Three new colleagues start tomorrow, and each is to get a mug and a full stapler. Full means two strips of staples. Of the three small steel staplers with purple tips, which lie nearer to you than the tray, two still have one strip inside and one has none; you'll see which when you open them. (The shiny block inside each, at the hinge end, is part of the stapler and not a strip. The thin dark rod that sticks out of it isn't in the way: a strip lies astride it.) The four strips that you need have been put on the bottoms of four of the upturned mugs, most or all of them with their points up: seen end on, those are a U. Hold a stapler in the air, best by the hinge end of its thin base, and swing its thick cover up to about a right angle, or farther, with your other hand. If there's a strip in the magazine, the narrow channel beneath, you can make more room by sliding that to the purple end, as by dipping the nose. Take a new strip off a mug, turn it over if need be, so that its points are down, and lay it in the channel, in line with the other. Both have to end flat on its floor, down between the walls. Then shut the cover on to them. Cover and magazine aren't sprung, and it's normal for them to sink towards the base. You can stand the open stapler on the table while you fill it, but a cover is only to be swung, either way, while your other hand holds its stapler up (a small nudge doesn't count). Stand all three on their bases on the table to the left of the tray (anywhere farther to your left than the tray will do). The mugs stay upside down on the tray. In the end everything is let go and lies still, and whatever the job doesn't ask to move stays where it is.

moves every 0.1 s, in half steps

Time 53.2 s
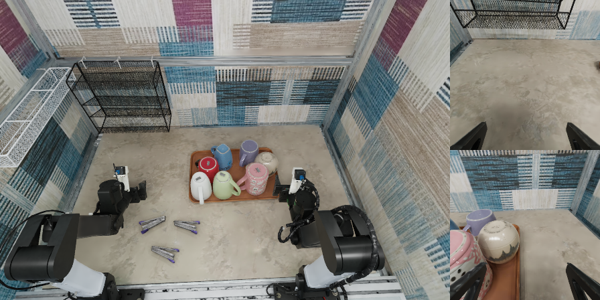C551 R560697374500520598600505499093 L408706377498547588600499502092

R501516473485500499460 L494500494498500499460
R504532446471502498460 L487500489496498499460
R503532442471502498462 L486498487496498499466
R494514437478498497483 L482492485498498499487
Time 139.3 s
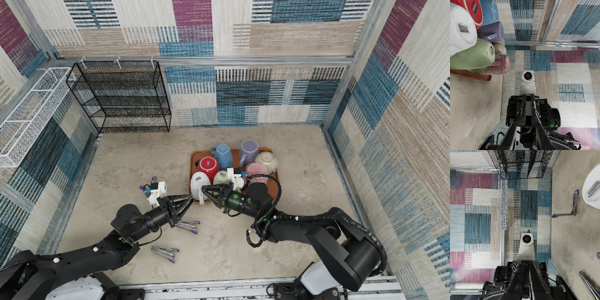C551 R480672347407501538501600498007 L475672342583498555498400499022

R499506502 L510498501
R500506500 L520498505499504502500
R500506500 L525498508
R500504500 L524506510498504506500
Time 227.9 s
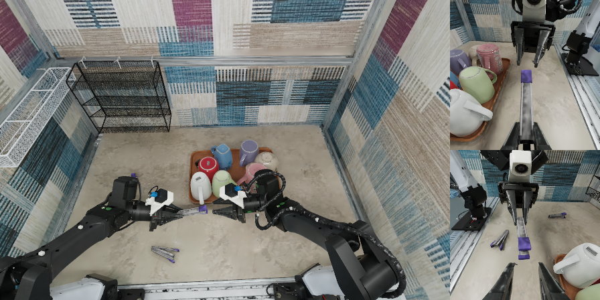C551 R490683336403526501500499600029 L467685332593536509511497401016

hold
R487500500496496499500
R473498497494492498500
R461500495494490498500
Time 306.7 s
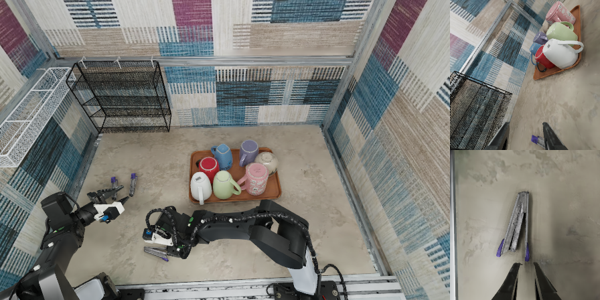C551 R453716315453588503506499600018 L418680350567521571527583451039

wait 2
R499504502
R499508504501500498500
R494516504
R492522504499498496500
R487520506
R484514505
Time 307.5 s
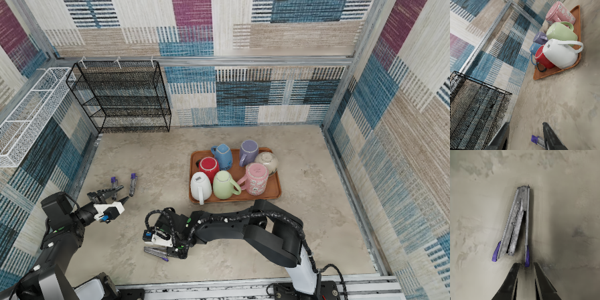C551 R453720316456590502505500600018 L418680350567521571527583451039

R486510504
R486510504500500500500
R482510502
R482510502500498500500
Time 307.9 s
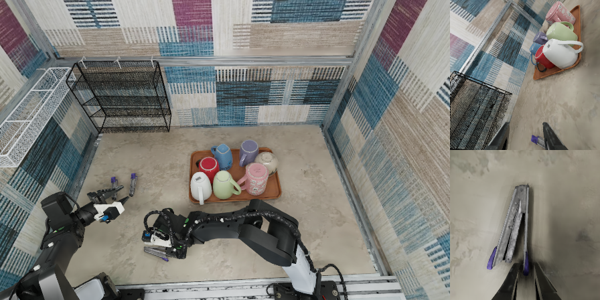C551 R452722316457590502505500600018 L418680350567521571527583451039

R487506502
R489502501
R494502498
R496502499
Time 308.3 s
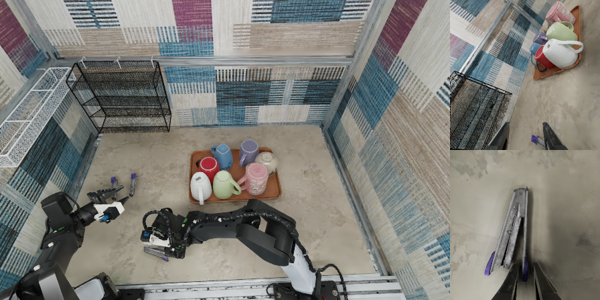C551 R451723316457590502505500600018 L418680350567521571527583451039

R496502499
R496502499
R496502499
hold
hold
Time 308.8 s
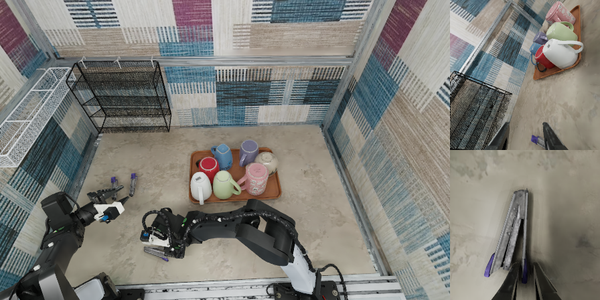C551 R451723316457590502505500600018 L418680350567521571527583451039

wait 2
R500502500500502500493
R500502500500502500493
R499502502500502500491
R501502503503502499492
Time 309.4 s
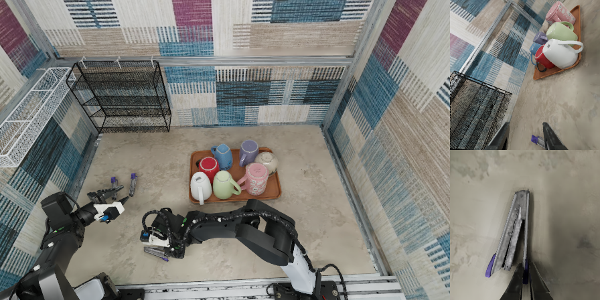C551 R450723316457590501504501600007 L418680350567521571527583451039

R501502503503502499495
R501502504503502499495
R501502504503502499495
R501502503503502499495
R501502503500502500514
R501502503500502500495
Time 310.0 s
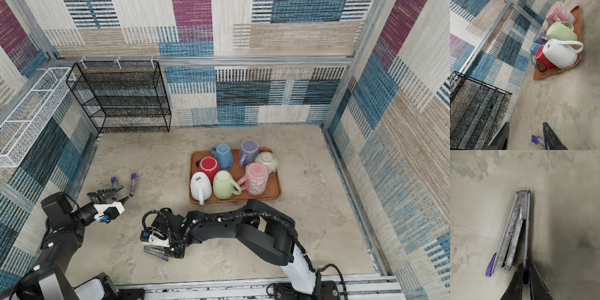C551 R450723316456590502505500600007 L418680350567521571527583451039

R501502503500500500494
R503502499498500499495
R505504498
R503502497
R503502497499500497514
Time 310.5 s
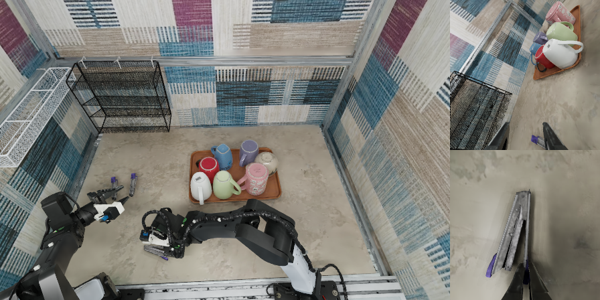C551 R450723317456590502505500600006 L418680350567521571527583451039

R503502497499500497496
R503502497499500497494
R505502498498500499495
R505502498
R505502498
R505502498501500498514
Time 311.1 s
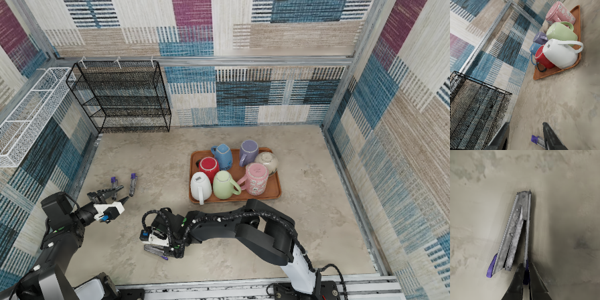C551 R450723317456590502505500600006 L418680350567521571527583451039

R511492491496498494496
R520480486493498491494
R532454488482496492495
R544430494471496492495
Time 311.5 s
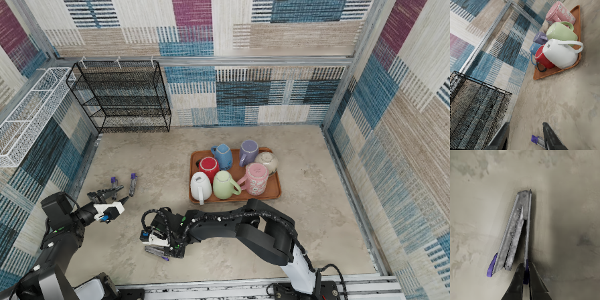C551 R452722316460592498505504600006 L418680350567521571527583451039

R541426493472496497495
R541410510469498504514 L518498491500506500500
R535396516468498512496 L536498483501512498500
R528384522466498518494 L548498476503516499500
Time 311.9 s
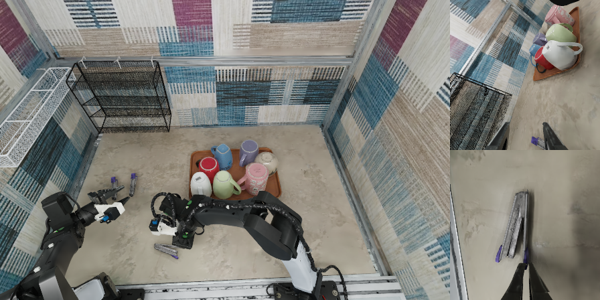C551 R460718318466593487509517598006 L419680350567521571526583451039

R533380528464498519495 L567498466503524499500
R538386524463498517500 L580500460503528499500
R500500500500500500500 L500500500500500500500
R500500500500500500500 L500500500500500500500
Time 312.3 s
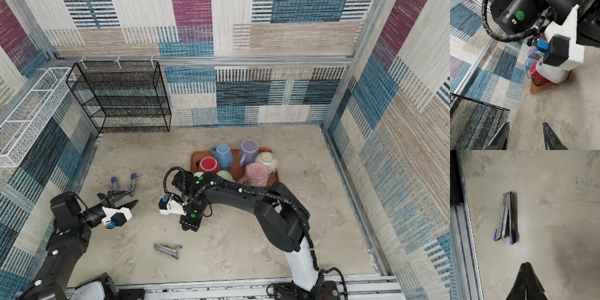C551 R465709327462590477514530594000 L427678346573520565520585451039

R493506489 L490502505
R493488502 L509496499
R495484507 L509492499
R494484504 L506494500
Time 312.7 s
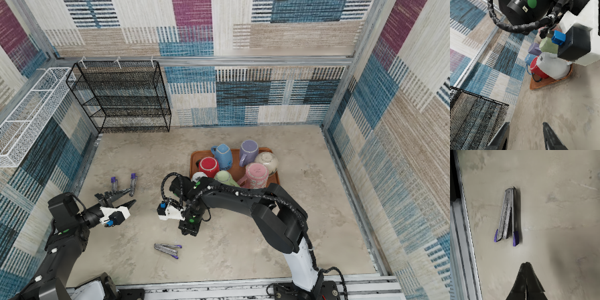C551 R465711325464590477513529595000 L425679346573520566522584450039

R492484504 L506494500
R492484504 L506494500
R492484504 L504494499
R494484504 L502496501
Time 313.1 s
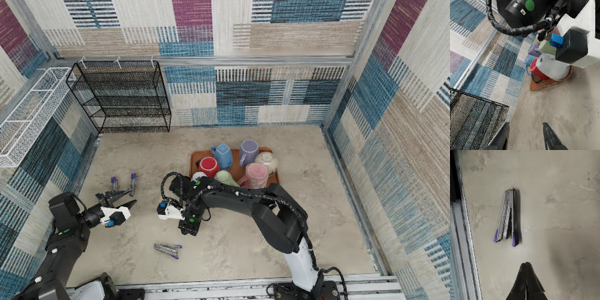C551 R465710325463590477513529595000 L426679346573520565521584450039

R496488501
R496490499
R497492497
R497492497
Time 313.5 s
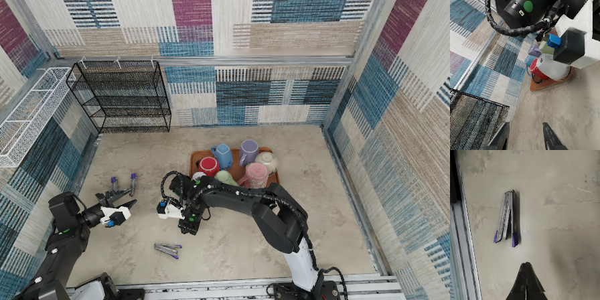C551 R464710326463590477513529595000 L426679346573520565521584451039

R499492497
R498492499
R498492499
R498494499
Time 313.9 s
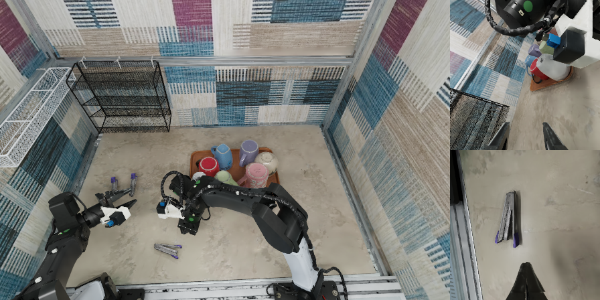C551 R464710325462590477513530595000 L426679346573520565521584451039

R500494500
R500496500
R500496500
R490496503514500507516
R479498505529502514516
R480506495540502518512
R482516483545502518500
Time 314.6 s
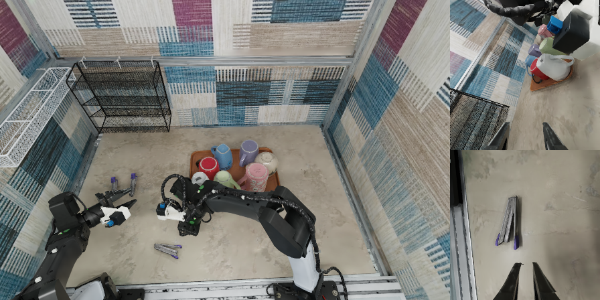C551 R464708324457589485510521597016 L426679346573520565521585451039

R481520487538502513500
R481518500532506511500
R484514509526506509500
R492516504523506506500
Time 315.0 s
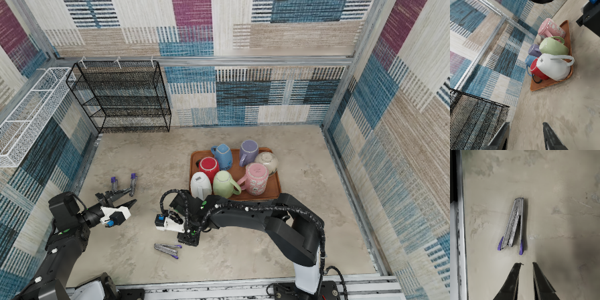C551 R463711320453588495508510599016 L426679346573520565521585451039

R494514498520506505500
R494514498520504505500
R495514496518504504500
R497514497518504504500
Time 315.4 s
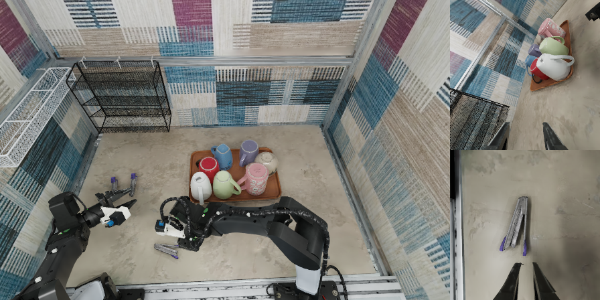C551 R463712318452588500507504600016 L426679346573520565521585451039

R496510501513506505500
R495508507511506504500
R494506511509506503500
R497508509508506503500
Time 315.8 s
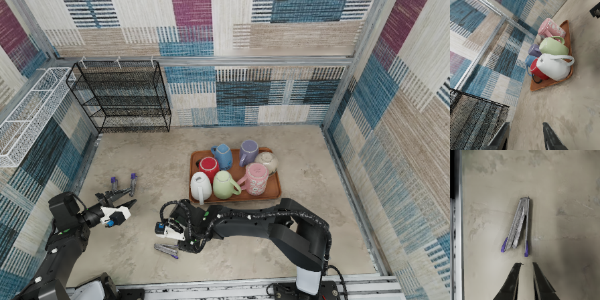C551 R462712317451587502507502600016 L426679346573520565521585451039

R497510508508506501500
R499510508506506500500
R498508506506504500500
R499504504
